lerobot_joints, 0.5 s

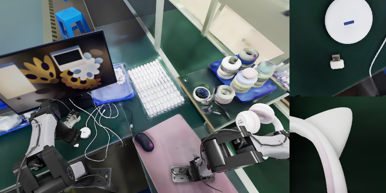R joints -84 81 58 -33 -17 -4, 91 -602 143, 36 -50 -79, -92 -32 -23, 14. L joints 27 71 50 -68 1 44, 164 338 88, 1 0 -100, -27 -96 0, 77. Camera -110 -28 834, 57 -1 -82, -3 -100 -1
{"right_j1.pos": -84.4, "right_j2.pos": 80.9, "right_j3.pos": 58.0, "right_j4.pos": -32.5, "right_j5.pos": -17.5, "right_j6.pos": -3.8, "right_grip.pos": 15, "left_j1.pos": 27.1, "left_j2.pos": 71.3, "left_j3.pos": 49.7, "left_j4.pos": -67.6, "left_j5.pos": 1.1, "left_j6.pos": 43.5, "left_grip.pos": 84}

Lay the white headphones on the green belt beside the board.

{"right_j1.pos": -90.6, "right_j2.pos": 93.1, "right_j3.pos": 60.7, "right_j4.pos": -24.1, "right_j5.pos": -16.1, "right_j6.pos": -0.6, "right_grip.pos": 0, "left_j1.pos": 27.1, "left_j2.pos": 71.3, "left_j3.pos": 49.7, "left_j4.pos": -67.6, "left_j5.pos": 1.1, "left_j6.pos": 43.5, "left_grip.pos": 85}
